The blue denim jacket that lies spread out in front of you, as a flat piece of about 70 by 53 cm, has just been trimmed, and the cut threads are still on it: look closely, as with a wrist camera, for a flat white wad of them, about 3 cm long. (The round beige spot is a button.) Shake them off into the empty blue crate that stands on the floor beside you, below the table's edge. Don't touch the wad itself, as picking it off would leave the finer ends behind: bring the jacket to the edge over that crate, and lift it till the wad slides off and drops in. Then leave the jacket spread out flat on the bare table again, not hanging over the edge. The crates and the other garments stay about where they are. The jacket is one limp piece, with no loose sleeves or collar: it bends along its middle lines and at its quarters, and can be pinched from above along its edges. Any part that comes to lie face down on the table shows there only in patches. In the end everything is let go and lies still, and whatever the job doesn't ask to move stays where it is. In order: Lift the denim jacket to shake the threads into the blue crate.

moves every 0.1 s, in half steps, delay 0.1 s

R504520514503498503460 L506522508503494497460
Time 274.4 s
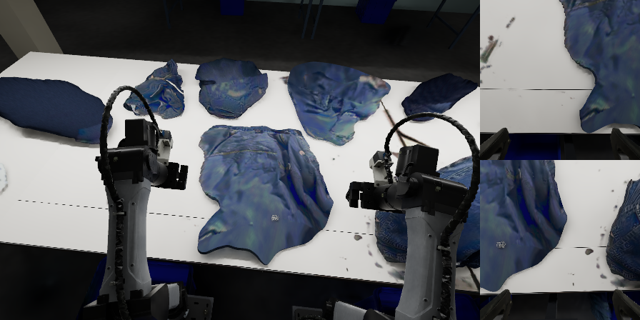C551 R594642331506588547599499490093 L456642344503588548600500493093

R511542528506496505460 L513542516507490495460
R517578554512492510472 L524580531512480492472
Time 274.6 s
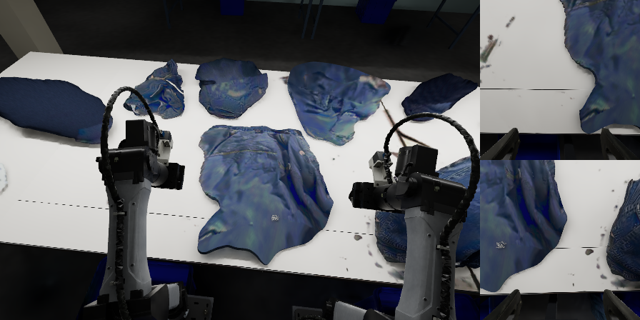C551 R594644332505589546599500490065 L456645344503588548600500494065

R524594576521490513493 L532596549522472490492
R525600596529486515500 L534604564529464488500
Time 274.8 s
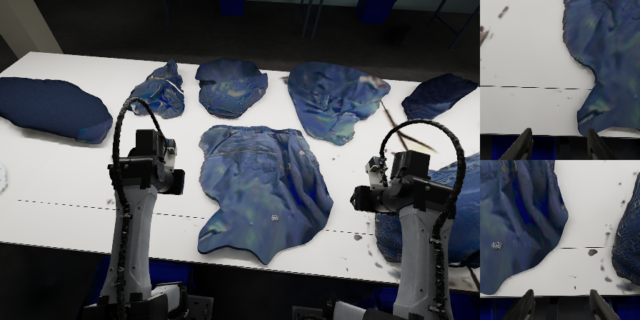C551 R596653334502590544599503490050 L459654344503589546600498497049

R527596610536484513500 L530598579536458486500
R527594619538482514500 L528590587541454486500
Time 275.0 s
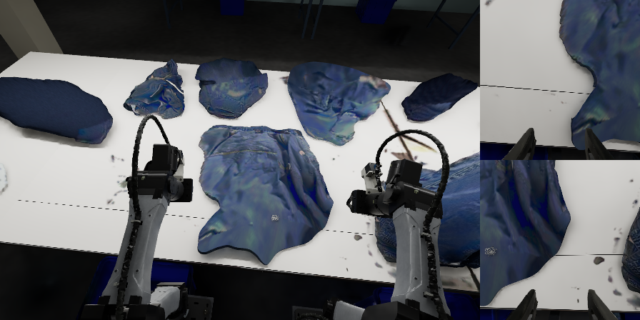C551 R598663339497589546599508491048 L463666345502588547600495503047

R527596621539482516500 L528586590544452485500
R530594621541482514500 L529584591546452484500
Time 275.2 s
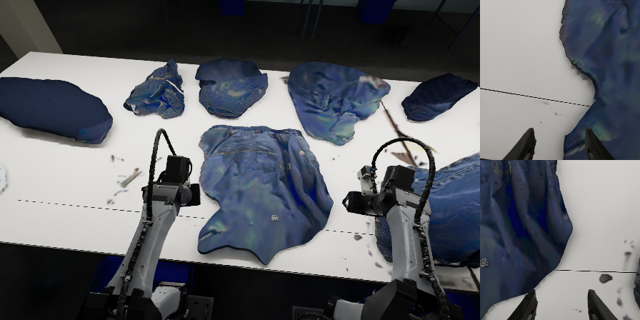C551 R600674345492586550599513494048 L466677349500586551599493512047

R529594620541482514500 L529586591546452484500
R525578609541482511500 L523576586541456486500
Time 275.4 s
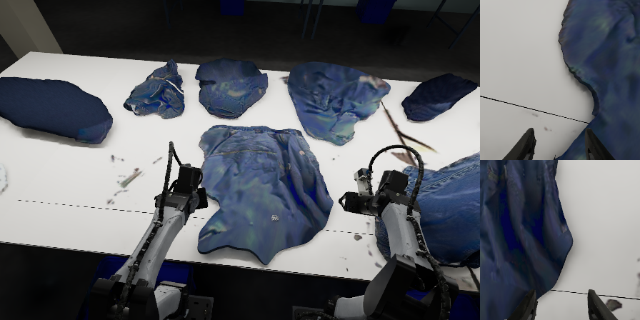C551 R602685353486583554598518497048 L469687353497583556597490520047

R521564598537484509500 L520560578539460486500
R516538577533486507500 L512530569537466487500
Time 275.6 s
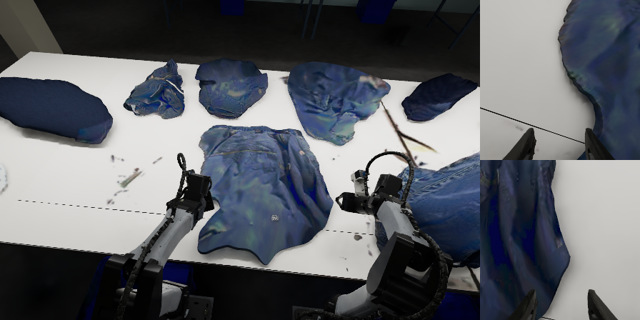C551 R605694359482580558598522500048 L472697357493580559595487528047

R512520563529488504500 L510514559533472489500
R506504539521490503500 L503498542525480492500
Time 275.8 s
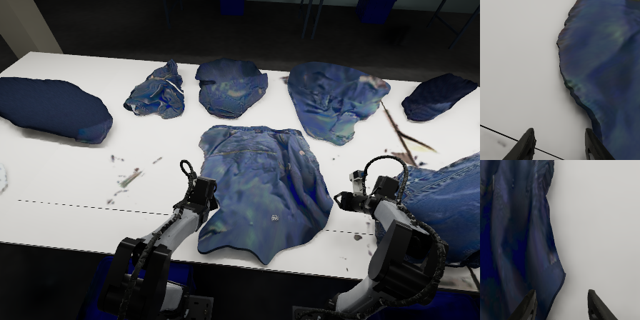C551 R606699364479576562597524504048 L473701360491577564593483534047

R502494525517492502500 L499490528518486494500
R498492514511494502500 L494490516513490498500
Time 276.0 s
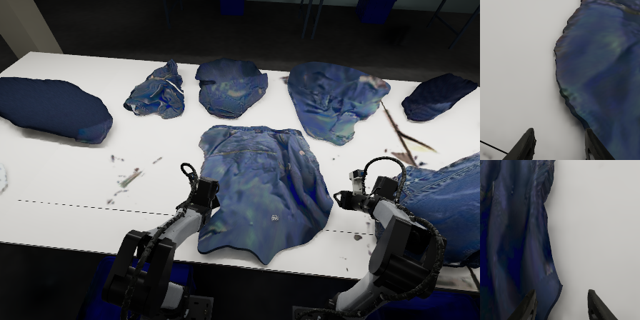C551 R607699367478573565597524506048 L474701363490573567591479536047

R498494509507496504500 L495494509508494499500
R496498505505496504500 L496498505504496501500
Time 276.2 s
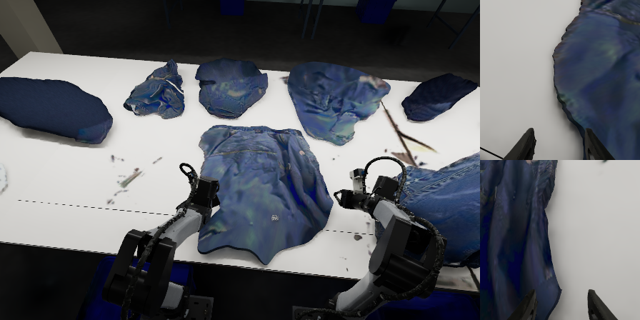C551 R607699368478572566597523507048 L474700364489572569590477537047

R496500502503496503500 L496502502
L496502502
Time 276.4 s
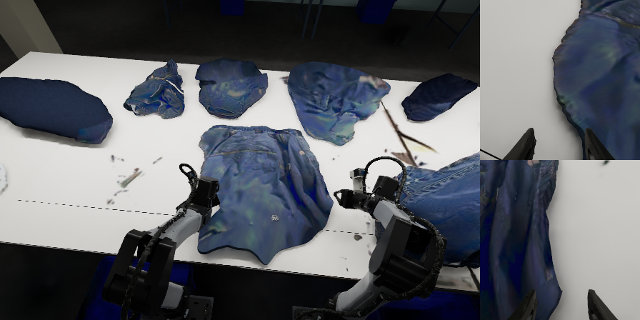C551 R607698368478571567597523508048 L473700365489571570590477538047

hold
hold
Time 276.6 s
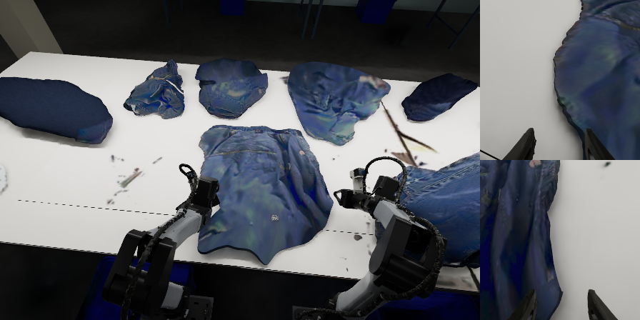C551 R607698369477570567597524509048 L473700365488570570589477538047

hold
hold
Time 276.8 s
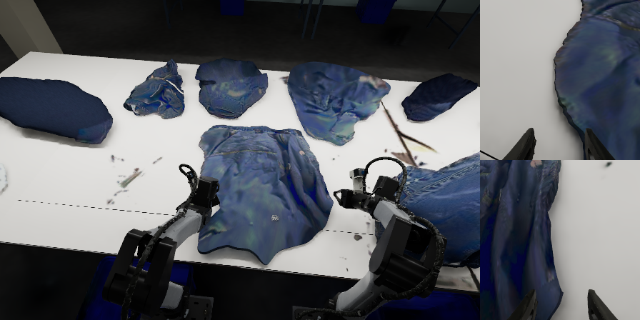C551 R606698369476570567597524509048 L473700365488570570589477538047

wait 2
R485510524 L490510523
R471520549 L481518550
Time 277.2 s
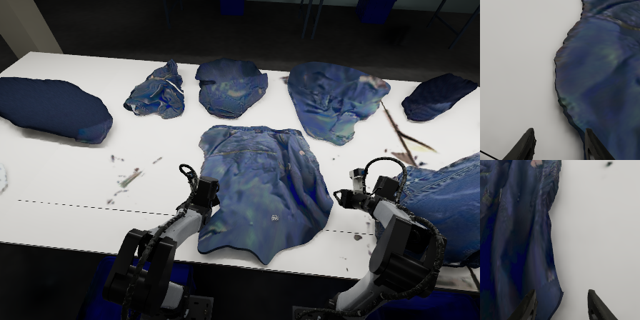C551 R606699369476570567597524509048 L473700365488570570589477539047

R469522560 L479518561
R472528566 L480520570505502497500
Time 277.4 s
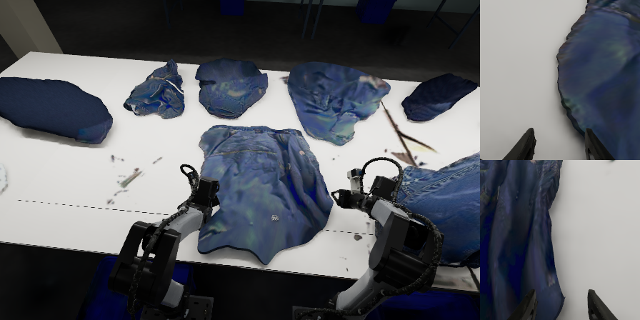C551 R604702371474571566596525510048 L471705367486573567589480540047

R486526562505506497500 L489518567511504496500
R498520551507508495500 L495516554511506496500
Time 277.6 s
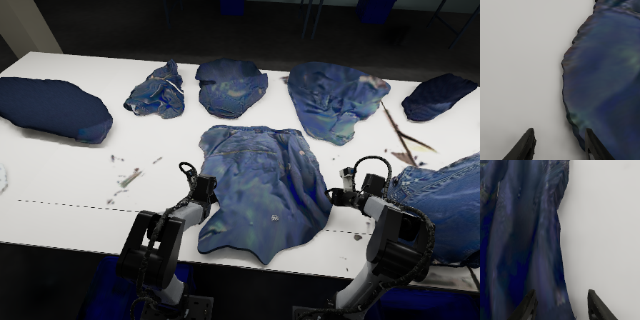C551 R601706374473571564596526511048 L469708371486573567589480541047

R503524539507508495500 L499518541508506497500
R507518532507508495500 L501510535511504496500
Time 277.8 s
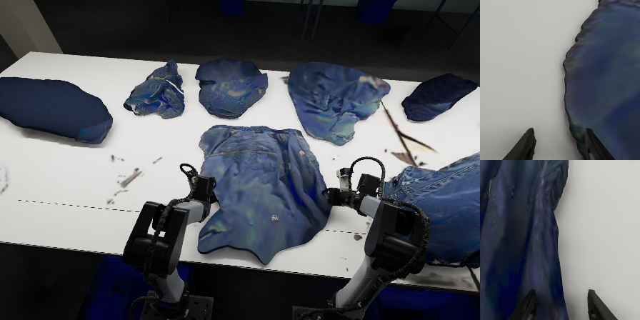C551 R600710377473572564596527511048 L469712373486573566589480541047

R506518526507506495500 L501512530511504496500
R503514518504506495500 L502508523508504497500
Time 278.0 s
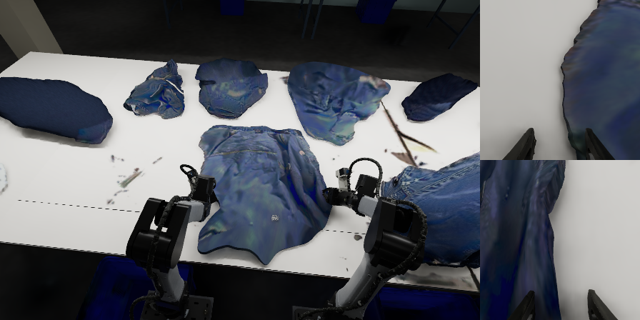C551 R600712378474571566596526510048 L469714375487572568589479540047

R500516513501504496500 L500512513504504498500
R499516510 L498520506
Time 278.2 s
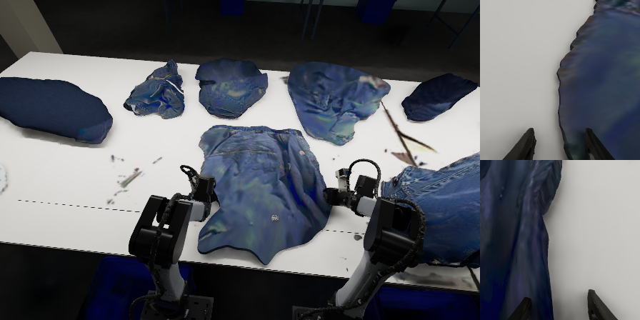C551 R601713379475570567596525510048 L469714377487570570589477539047

R498520509 L499526502
R499522507 L497532497496504499500
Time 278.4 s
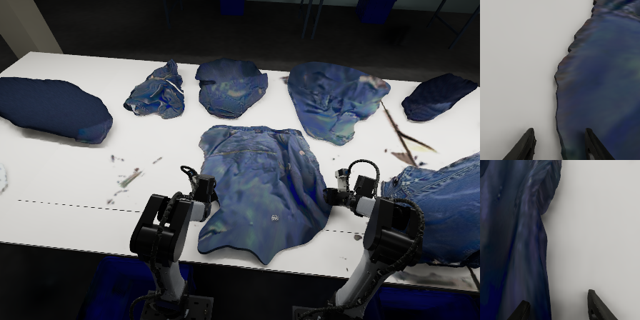C551 R601714380475570567596525510048 L470714378487568572589476539047

R497526503 L497538492493504499500
R496532499496504499500 L495542488490504499500
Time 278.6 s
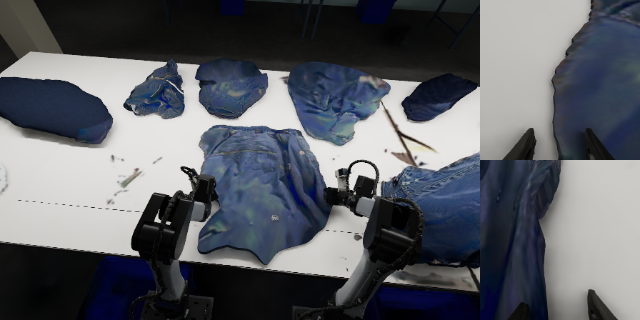C551 R601714381475568569596524511048 L470714379487567573589475538047

R494534495493504499500 L496546483486504501500
R492534491490506502500 L494544479485504503500
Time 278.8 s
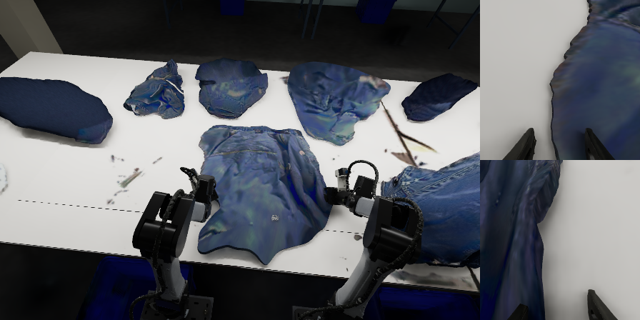C551 R601714382476567570597523512048 L470714380488565575589473538047

R492534488487506502500 L495544475483504501500
R492534485487506502500 L497544473482504503500
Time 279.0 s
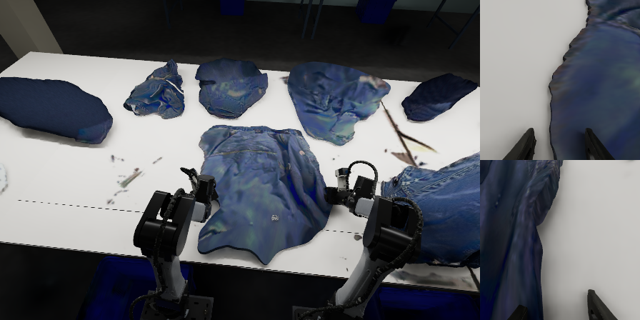C551 R602714382476566571597522512048 L470714381488564576589473538047

R492534485485504503500 L495544472480504501500
R492534485485504503500 L495544472480504501500
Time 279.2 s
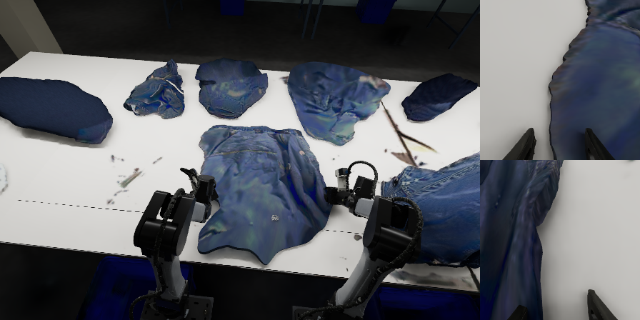C551 R602714383476566571597522512048 L470714381488564576589473538047

R490534484485504503500 L495544472480504501500
R490532484486504504500 L494544474480504501500
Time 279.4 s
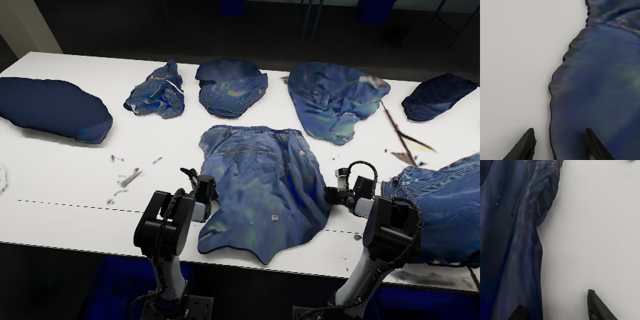C551 R602714383476566571597522512048 L470714381488564576589473538047

R490532484486504504500 L494544474480504501500
R492532482486502504500 L494542474482504503500
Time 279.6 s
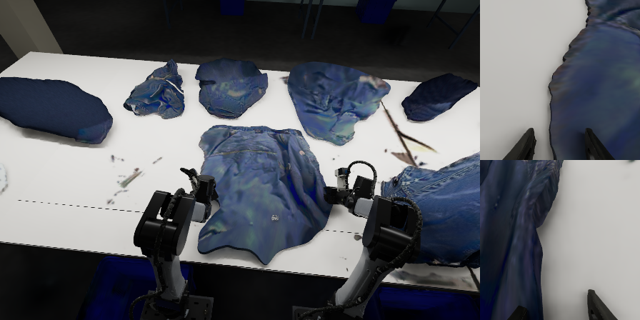C551 R601714383477566572597522511048 L470714381488564576589473537047

R493530483486502504500 L492542472480504504500
R493530481486502504500 L494542471479504503500
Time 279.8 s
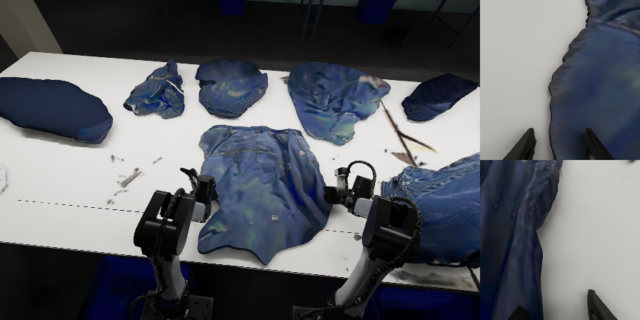C551 R601714383477566572597522511048 L470714381488564576589473537047

R493530481486502504500 L494544471479504503500
R493534481486502504460 L494542471480504501460
R493536481486502504460 L494540474482504503460
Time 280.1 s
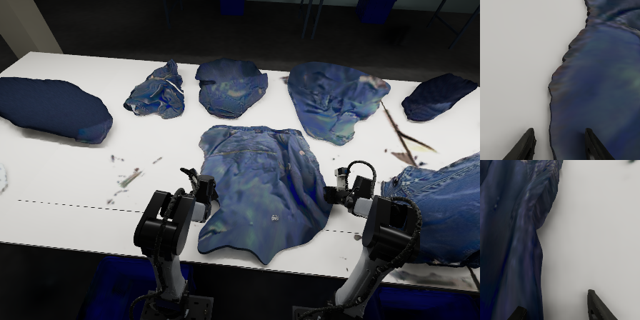C551 R602714383478566572597521510038 L470714381488564576589472537037

R490532481488500505473 L495542472479502503473
R489528480488498505495 L502538473483504501491
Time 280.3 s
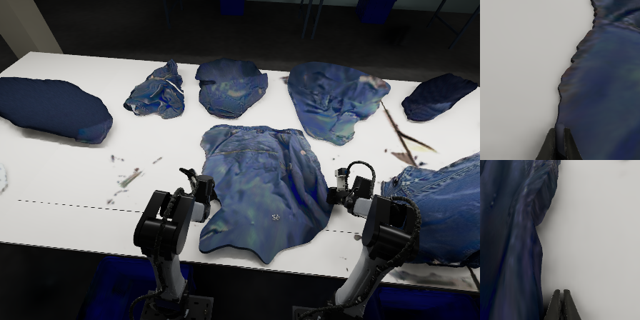C551 R602715383479567572597521509003 L469715381487564575589473538010

R489528480488498505500 L502534476483504501491
R489528480488498505500 L502534476483504501491
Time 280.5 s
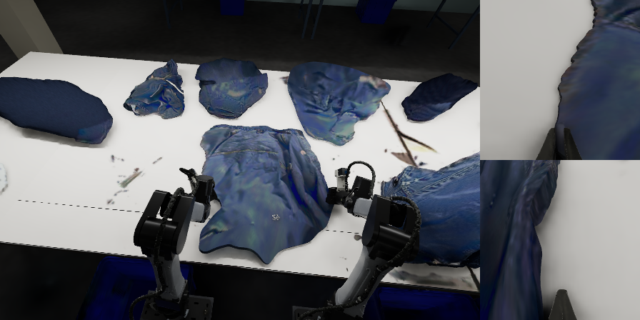C551 R602715383479567572597521509000 L469715381487564575589474538009

R489528480488498505500 L502534476483504501491
R489526480488498505500 L502534476484504500492
R489526480488498505500 L502534476484504500492
R489528480488498505500 L502534476484502500492
R486484480488498505540 L502534476484502500492
R483440480488498505540 L502534476484502500492
R474446478487500502532 L502534476484502500492
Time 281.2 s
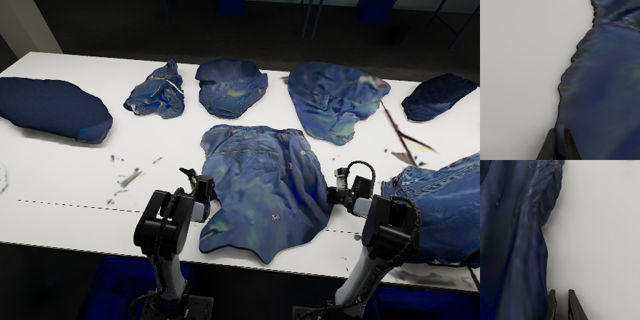C551 R601714383478567571597522509026 L468715381487564575589474537009

R460458479492498503506 L504534474483502498492
R466476494 L504534474483502498492
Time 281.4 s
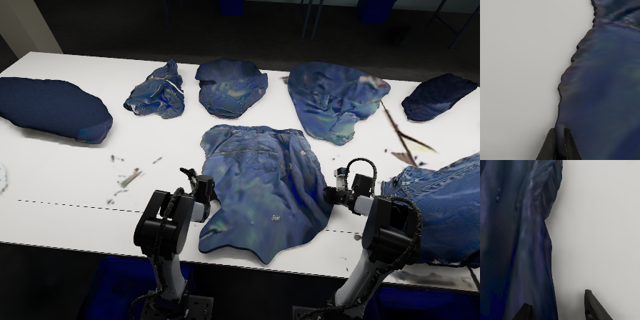C551 R599714380477572566597524507043 L468715381487564575589475537009

R479488500508498499500 L504534474483502498492
R486498504508498499500 L504534474483502498492
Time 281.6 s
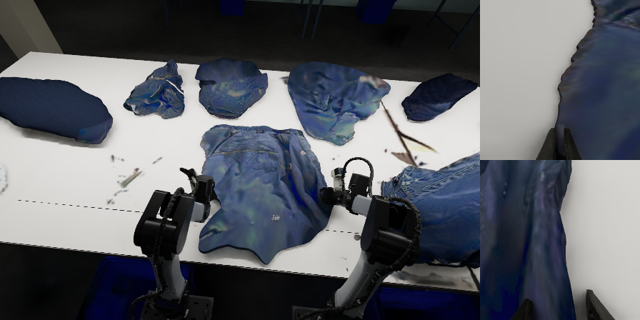C551 R597714380477572565597524506045 L468715381487564575589475537009

R485500503508498499500 L504534474483502498491
R486506501 L504534474483502498492
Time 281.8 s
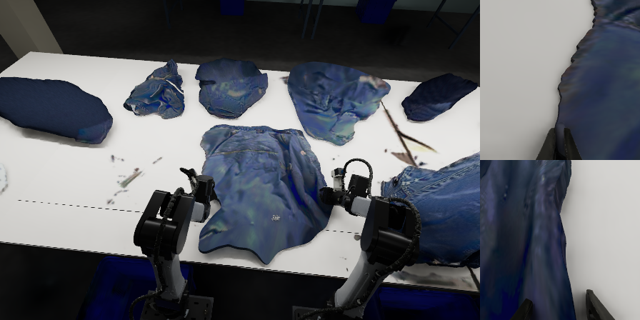C551 R597714380478571567597524506045 L468715381487564575589475537009

R486512498 L504534474483502498491
R487518497 L504534474483502498491
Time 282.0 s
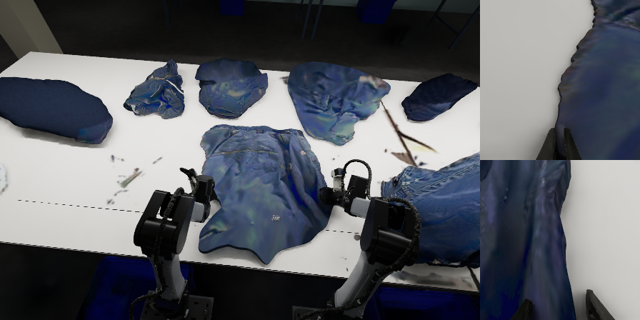C551 R597714381479570568597523506045 L468715381487564575589475537009

R485524495 L504534474483502498491
R485530493496494502500 L504534474483502498492
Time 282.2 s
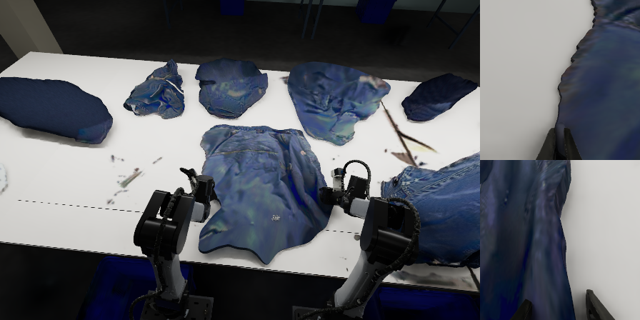C551 R597714381479569570597523507045 L468715381487564575589475537009

R486536488493496502500 L504534474483502498492
R486536485492496503500 L504534474483502498492
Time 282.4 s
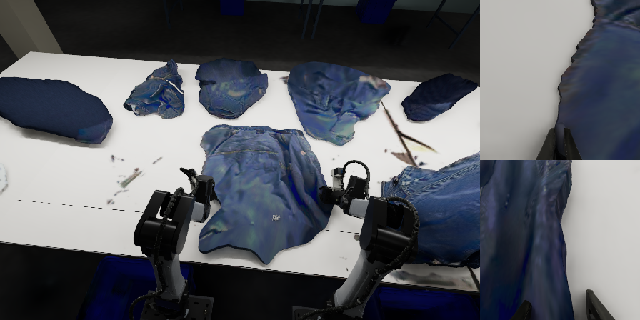C551 R597714383479567571597522508045 L468715381487564575589475537009

R487536481489496504500 L504534474483502498491
R487536478489496504500 L505534476483502498492
